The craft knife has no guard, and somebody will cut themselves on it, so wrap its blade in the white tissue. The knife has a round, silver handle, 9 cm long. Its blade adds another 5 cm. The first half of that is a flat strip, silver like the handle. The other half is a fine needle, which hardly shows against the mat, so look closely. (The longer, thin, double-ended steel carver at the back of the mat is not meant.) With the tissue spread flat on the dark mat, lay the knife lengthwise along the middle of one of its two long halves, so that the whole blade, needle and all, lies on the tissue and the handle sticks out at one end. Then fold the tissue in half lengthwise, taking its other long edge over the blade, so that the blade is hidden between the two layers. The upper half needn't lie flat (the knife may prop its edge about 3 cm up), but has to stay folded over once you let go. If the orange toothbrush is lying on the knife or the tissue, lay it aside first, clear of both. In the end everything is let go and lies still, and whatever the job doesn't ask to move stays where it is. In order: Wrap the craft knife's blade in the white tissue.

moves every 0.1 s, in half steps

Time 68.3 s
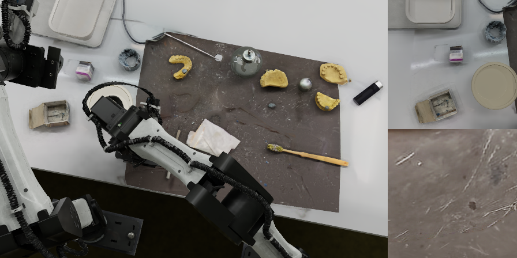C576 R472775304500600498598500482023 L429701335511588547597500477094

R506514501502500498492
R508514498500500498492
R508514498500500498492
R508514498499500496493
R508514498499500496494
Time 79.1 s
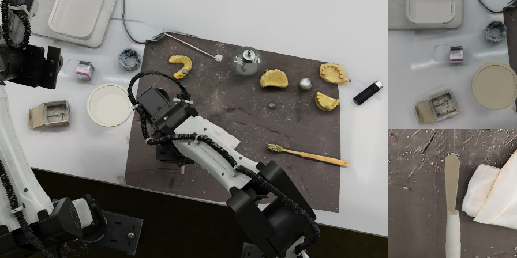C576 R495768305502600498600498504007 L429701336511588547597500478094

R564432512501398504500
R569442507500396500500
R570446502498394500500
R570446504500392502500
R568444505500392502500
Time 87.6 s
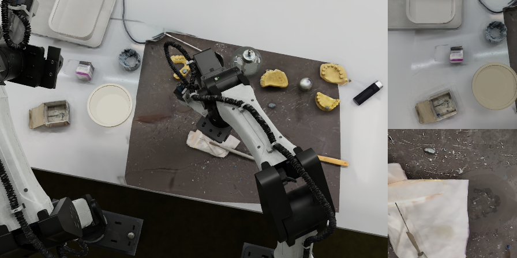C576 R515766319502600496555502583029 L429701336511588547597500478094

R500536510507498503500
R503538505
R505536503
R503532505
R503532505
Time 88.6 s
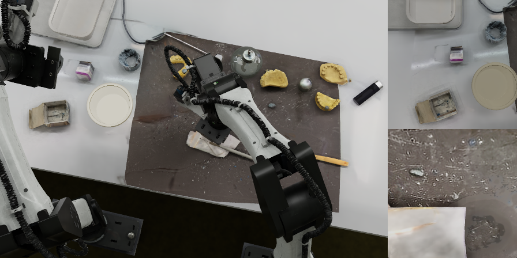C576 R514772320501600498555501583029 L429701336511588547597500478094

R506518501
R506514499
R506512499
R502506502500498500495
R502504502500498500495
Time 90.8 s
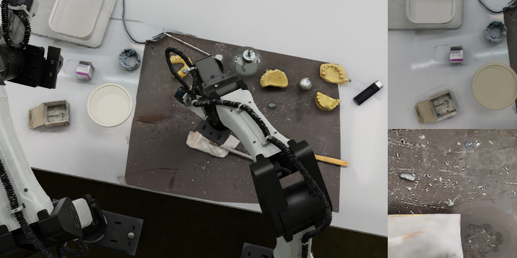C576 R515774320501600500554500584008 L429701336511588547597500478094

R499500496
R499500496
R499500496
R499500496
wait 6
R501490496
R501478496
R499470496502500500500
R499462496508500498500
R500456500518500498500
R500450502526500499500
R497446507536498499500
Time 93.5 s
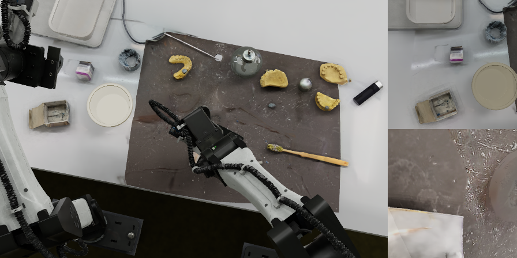C576 R515771308509595531543468585009 L429701336511588547597500478094

R480444541565502499500
R480444541565504499500
R479444539566504501500
R477446539564504504500
R475446538564504506500
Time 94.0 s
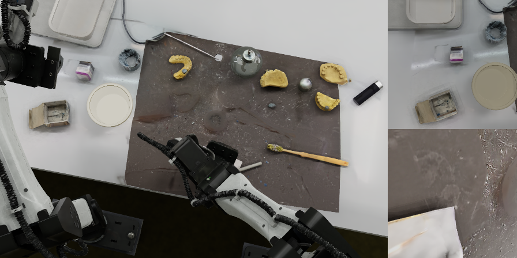C576 R515773305514586549533449579009 L429701336511588547597500478094

R475448538560502506500
R472450536557500509500
R472456532549498511500
R471462526543496512500
R468468523535494511500
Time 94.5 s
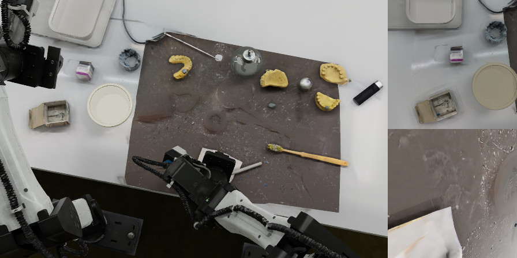C576 R515773305515575565527434570009 L429701336511588547597500478094

R467472519529492511500
R469472518525494511500
R469472520521496512500
R469472520517498515500
R469472518515498515500
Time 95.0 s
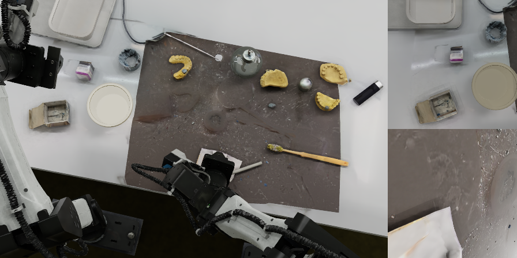C576 R514773305514571569524430567009 L429701336511588547597500478094

R471472518515498515500
R471472518515498515500
R473474518515500513500
R479476516513500512500
R487478515510502508500
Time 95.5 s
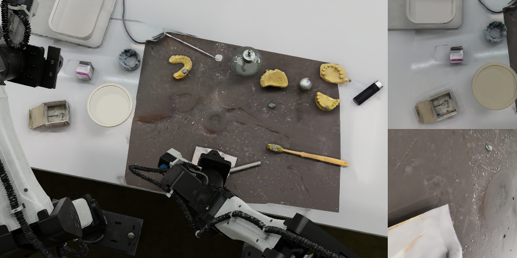C576 R511772306510569571526429566009 L429701336511588547597500478094

R494482511507502505500
R498486509507502503500
R500486508504502501500
R501488506
R501490506
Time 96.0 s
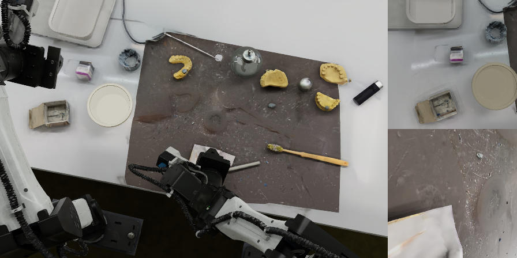C576 R510771306508568573527428564009 L429701336511588547597500478094

R503492505
R503494504
R501496504
R501496504
hold
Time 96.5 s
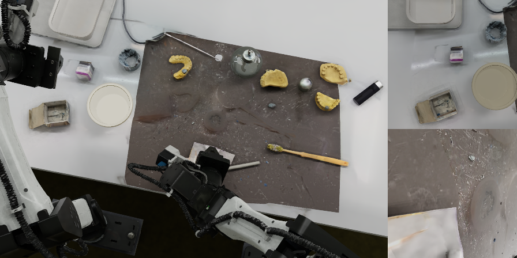C576 R510770307508567574528428563009 L429701336511588547597500478094

hold
R504504497
R504504497
R504502497
R504502497
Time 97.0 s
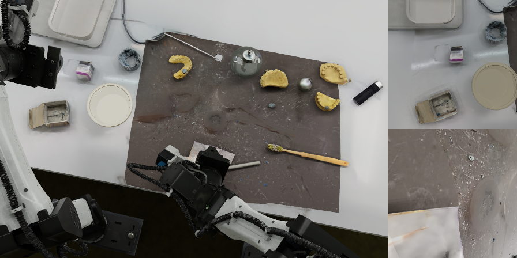C576 R510770307509567573527428563009 L429701336511588547597500478094

hold
hold
hold
hold
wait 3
R500502500500500500514
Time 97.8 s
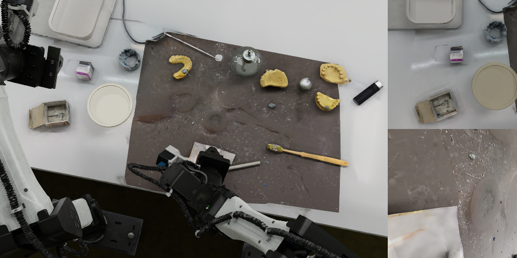C576 R510770307509568573527428564010 L429701336511588547597500478094

R500502500500500500511
R500502500500500500507
hold
hold
hold
R499488484
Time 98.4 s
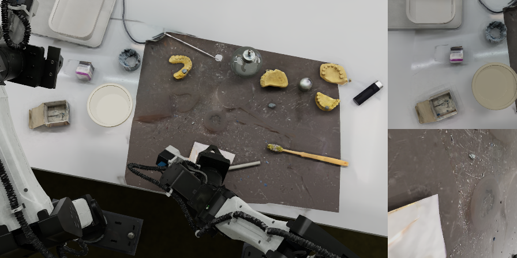C576 R510770307509568573527428564019 L429701336511588547597500478094

R496474468
R497454466486500503507
R498442470472500503507
R505444495452498503526
R514462507431496503523
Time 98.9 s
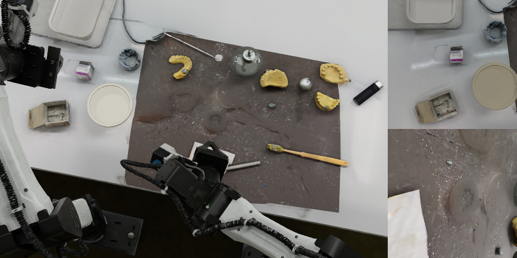C576 R508757306506574567529434569039 L429701336511588547597500478094

R525478511414492499513
R519490504406484498500
R511500492400480499500
R509504482396478502500
R507504472405482505500
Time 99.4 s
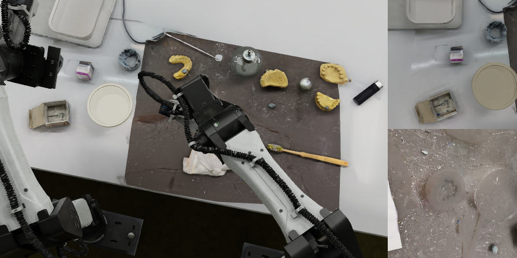C576 R512747319504595530531470590045 L429701336511588547597500478094

R505502464415484505500
R502510449436488505500
R501516445454490503500
R500520447466494503500
R499518462474496503500
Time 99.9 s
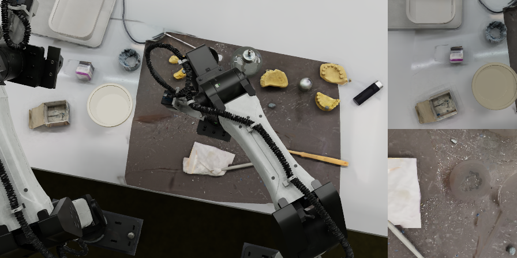C576 R513746318503600508526492596045 L429701336511588547597500478094

R496516470478498502500
R495516474480498504500
R496514480484500503500
R498510488490500502500
R499504494
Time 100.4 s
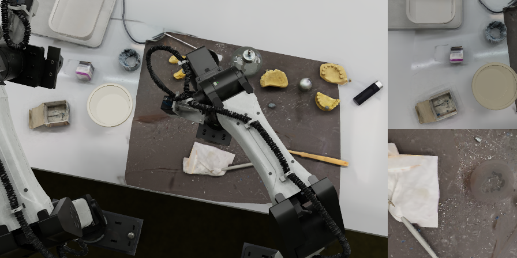C576 R512748314501600499526500597045 L429701336511588547597500478094

hold
hold
hold
hold
R518514486500484500495
R537528468500468500495
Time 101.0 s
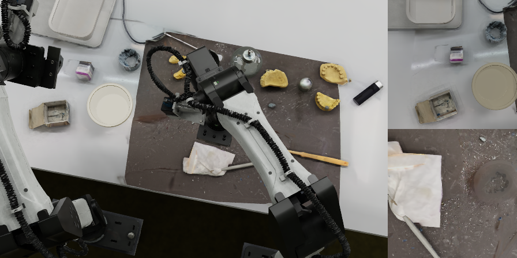C576 R513750313502600497523503597044 L429701336511588547597500478094

R564550442500446500495
R576552430507428503492
R564538444512428510495
R548530464516432511492
R521516492516452509495
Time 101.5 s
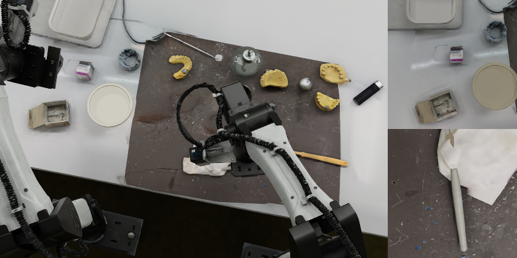C576 R528760298503600492488508599034 L429701336511588547597500478094

R505508503514470507500
R494498511513484506500
R496498509511492504500
R499496504509496504500
R498496502509496502500
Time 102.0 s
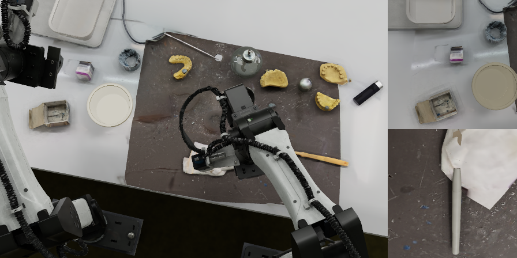C576 R528761299502600496479504598033 L429701336511588547597500478094

R500496500507498503500
hold
hold
hold
hold
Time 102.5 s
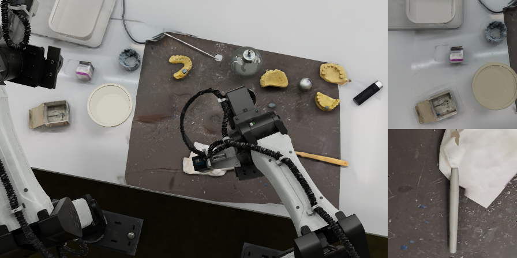C576 R528760299501600499478502598033 L429701336511588547597500478094

R500526498500502500500
R498544498500504500500
R498548498
R495544507
R494542509
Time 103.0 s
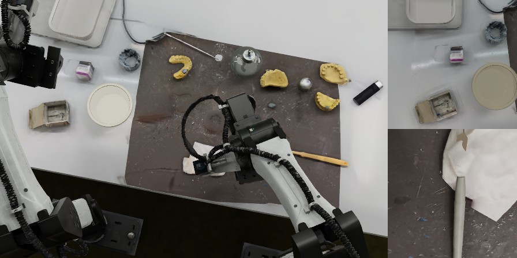C576 R528766298500600500478500598033 L429701336511588547597500478094

R495544507
R496542503
R496532503
R496528503
R498528500496504499500
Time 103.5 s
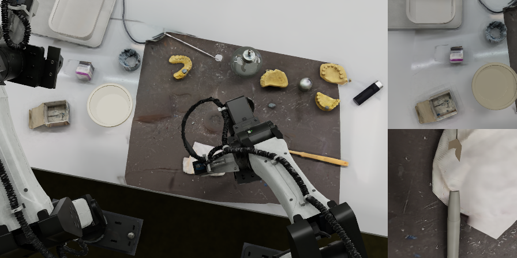C576 R528771299500600501478499598033 L429701336511588547597500478094

R498528498495504497500
R499530496495504497500
R500530498495504497500
R502528498495506497500
R500522498495504497500
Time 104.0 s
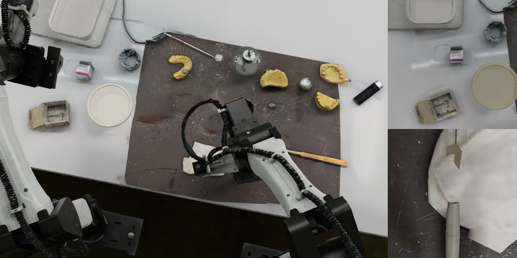C576 R528774299500600501478499598033 L429701336511588547597500478094

R500518498495504497500
R499514496495504497500
R501514496493504497500
R501514494493504497495
R501512496495504497495
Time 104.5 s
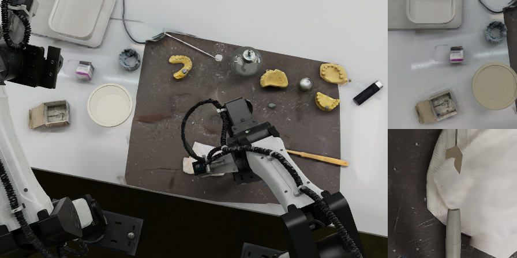C576 R528775299500600499479501598031 L429701336511588547597500478094

R500506498498504498492
R500502500500502498492
R500502500500500498492
R502500498498500498492
R502500498498500498492
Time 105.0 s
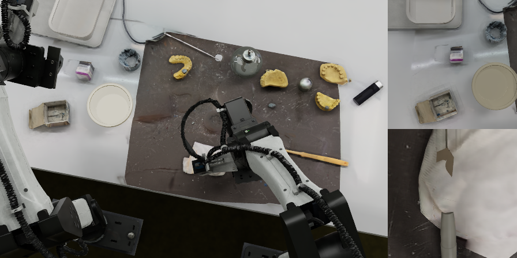C576 R528775299500600500481500598019 L429701336511588547597500478094

R501500496498500498492
R501500496498498498493
R501500496498498498494
R503500495498498498495
R503500495498498498495
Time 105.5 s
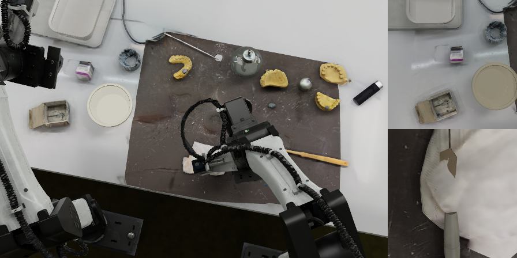C576 R528775300500600500481500598008 L429701336511588547597500478094

R503502495498498498495
R503500495498498498495
R503500495498498498495
R501500496498498498506
R503500495
R501500496
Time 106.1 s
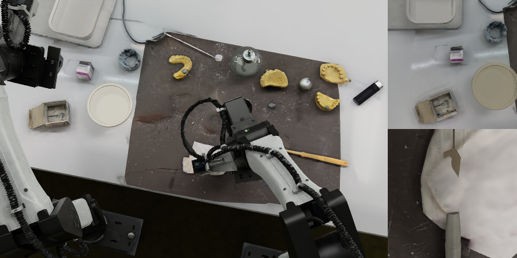C576 R528775299500600499481501598007 L429701336511588547597500478094

R501500496
R501500496
R501500496
hold
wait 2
R500484500
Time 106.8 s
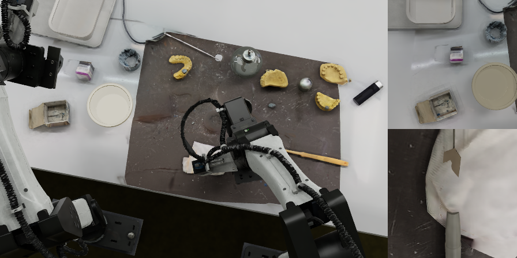C576 R528775299501600498480502598007 L429701336511588547597500478094

R500468500
R496458501502510502500
R486448513509518502500
R481452516511528504500
R477456519513538506500
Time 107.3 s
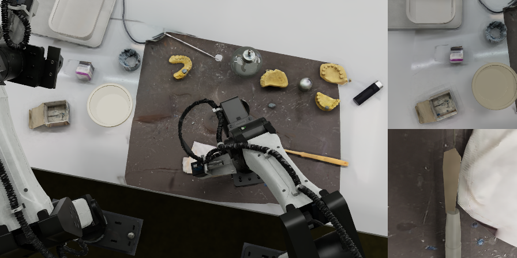C576 R528772295504600492485509599007 L429701336511588547597500478094

R482464520515534505500
R482466522516534507500
R480466522518534507500
R481466526518528507500
R481468528518520509500
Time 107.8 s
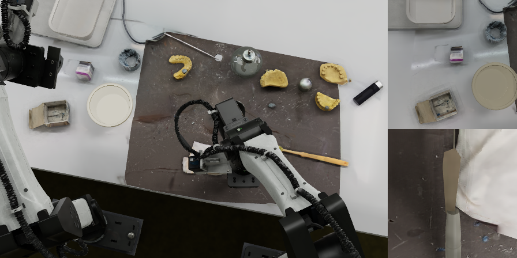C576 R527771294505599491500509600007 L429701336511588547597500478094

R485470529518514509500
R485472529518510509500
R487472529518510509500
R487472529518508509500
R487476529516506507500
